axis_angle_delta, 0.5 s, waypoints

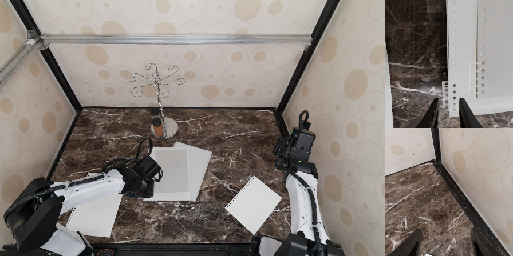R 332 -444 224, 70 -39 -59, -49 -87 -1, 65. L 234 122 48, 25 -1 -97, 0 -100 1, 28. Camera -124 -57 886, 64 -2 -77, -1 -100 1

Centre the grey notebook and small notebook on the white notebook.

right position: 0.0 0.0 0.0; rotation: -0.31 -0.95 -0.03 0.1; gripper: 6.6
left position: -0.3 0.4 -1.3; rotation: 0.71 0.70 0.10 0.9
